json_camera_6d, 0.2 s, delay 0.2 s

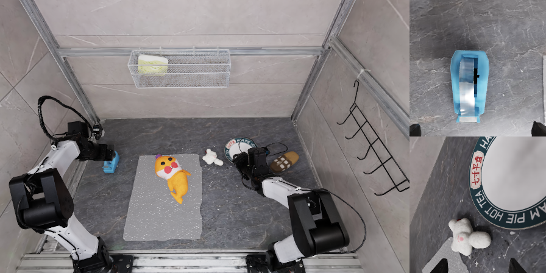R 150 108 929, -27 -20 94, 56 77 32, 50. L -452 84 926, 0 25 97, 100 -1 1, 92. Camera 881, 0 -65 -76
{"right": {"position": [0.150, 0.108, 0.929], "rotation": [0.788, -0.609, 0.090, 0.555, 0.766, 0.323], "gripper": 0.050}, "left": {"position": [-0.452, 0.084, 0.926], "rotation": [-0.016, -0.968, 0.252, 1.000, -0.015, 0.006], "gripper": 0.092}}

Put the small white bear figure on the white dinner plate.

{"right": {"position": [0.123, 0.091, 0.934], "rotation": [0.215, -0.967, 0.136, 0.888, 0.252, 0.386], "gripper": 0.066}, "left": {"position": [-0.437, 0.123, 0.869], "rotation": [-0.018, -0.963, 0.268, 1.000, -0.019, 0.000], "gripper": 0.093}}
